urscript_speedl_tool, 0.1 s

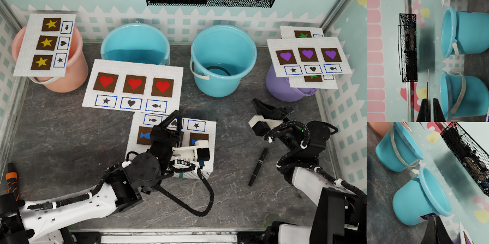R 244 674 375, -63 1 78, 43 -83 36, 0. L 10 618 299, 35 -2 94, 1 100 1, 2. Camera 873, 4 91 42, 100 -5 0

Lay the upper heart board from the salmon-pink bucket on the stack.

speedl(in_tool([-0.042, 0.045, 0.001, -0.15, -0.26, -0.33]), a=5) # right
rq_move(255) # right
speedl(in_tool([0.123, 0.023, -0.074, -0.03, 0.06, 0.04]), a=5) # left
rq_move(255) # left
